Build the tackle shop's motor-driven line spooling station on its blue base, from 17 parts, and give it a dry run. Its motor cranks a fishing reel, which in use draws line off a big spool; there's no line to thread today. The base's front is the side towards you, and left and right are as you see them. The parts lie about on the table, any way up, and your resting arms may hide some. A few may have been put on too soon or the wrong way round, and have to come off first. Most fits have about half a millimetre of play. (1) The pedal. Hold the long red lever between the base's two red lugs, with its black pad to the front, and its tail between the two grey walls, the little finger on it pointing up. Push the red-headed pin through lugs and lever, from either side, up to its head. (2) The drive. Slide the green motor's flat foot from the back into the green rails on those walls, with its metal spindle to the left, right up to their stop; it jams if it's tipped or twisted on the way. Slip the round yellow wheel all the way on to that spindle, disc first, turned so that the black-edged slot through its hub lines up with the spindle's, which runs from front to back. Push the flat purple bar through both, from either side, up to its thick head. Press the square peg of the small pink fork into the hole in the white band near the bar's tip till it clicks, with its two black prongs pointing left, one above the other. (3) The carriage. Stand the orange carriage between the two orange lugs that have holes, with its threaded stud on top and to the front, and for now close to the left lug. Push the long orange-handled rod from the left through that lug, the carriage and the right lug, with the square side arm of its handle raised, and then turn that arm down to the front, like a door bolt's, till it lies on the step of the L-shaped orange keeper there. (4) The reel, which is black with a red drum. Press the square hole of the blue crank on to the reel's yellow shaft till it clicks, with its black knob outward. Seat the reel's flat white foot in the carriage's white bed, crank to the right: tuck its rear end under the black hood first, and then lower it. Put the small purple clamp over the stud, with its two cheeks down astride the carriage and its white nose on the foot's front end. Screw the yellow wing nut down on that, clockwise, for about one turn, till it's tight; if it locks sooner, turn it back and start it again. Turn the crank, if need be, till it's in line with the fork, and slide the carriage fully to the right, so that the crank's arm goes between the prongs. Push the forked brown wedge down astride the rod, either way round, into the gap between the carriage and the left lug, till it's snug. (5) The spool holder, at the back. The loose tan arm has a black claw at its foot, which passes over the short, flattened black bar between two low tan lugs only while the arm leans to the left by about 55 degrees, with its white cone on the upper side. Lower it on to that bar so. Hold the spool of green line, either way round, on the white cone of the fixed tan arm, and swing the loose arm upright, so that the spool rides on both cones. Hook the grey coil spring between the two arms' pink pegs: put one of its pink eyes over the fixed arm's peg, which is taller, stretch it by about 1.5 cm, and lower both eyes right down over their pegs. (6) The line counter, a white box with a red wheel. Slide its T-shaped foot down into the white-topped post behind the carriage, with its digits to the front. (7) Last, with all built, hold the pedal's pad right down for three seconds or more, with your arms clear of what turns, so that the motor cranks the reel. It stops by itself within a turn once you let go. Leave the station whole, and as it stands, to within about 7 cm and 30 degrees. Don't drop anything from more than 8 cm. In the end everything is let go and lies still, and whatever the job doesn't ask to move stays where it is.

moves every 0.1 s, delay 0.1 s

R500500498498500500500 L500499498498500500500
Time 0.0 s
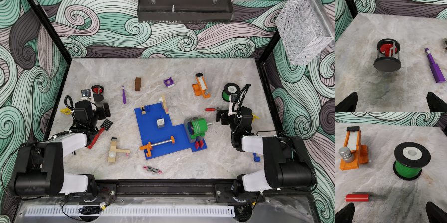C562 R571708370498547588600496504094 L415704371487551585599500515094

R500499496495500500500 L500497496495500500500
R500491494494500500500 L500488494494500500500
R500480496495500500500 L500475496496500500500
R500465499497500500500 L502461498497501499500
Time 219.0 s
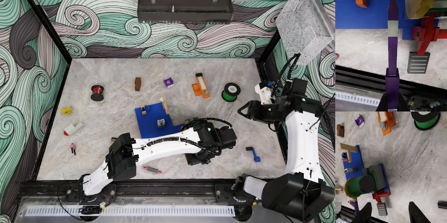C562 R573673344459581542589545500049 L527699304499600503596500527013

hold
hold
hold
hold
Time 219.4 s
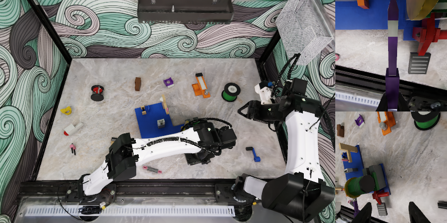C562 R573673344459581542589545500049 L527699305498600503596501527014

hold
L500500502
L499501505501500499490
L497501506
L497500506
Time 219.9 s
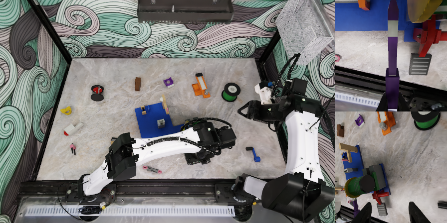C562 R573673344459581542589545500049 L526699305497600504596502526014

L502499504501499497490
L504499503501499497490
L505499503501499497490
L505499502
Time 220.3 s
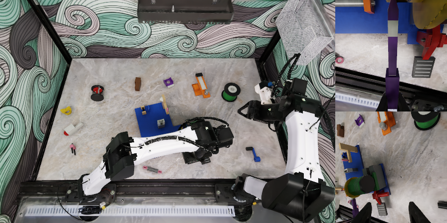C562 R573673344459581542589545500049 L524699306497600504596502527014

L505499502
L505499502
L505500502
L503500502
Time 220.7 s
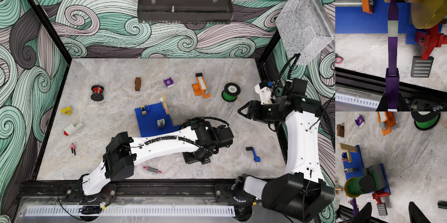C562 R573673344459581542589545500049 L525699306498600504596500527013

L502500501
hold
hold
hold
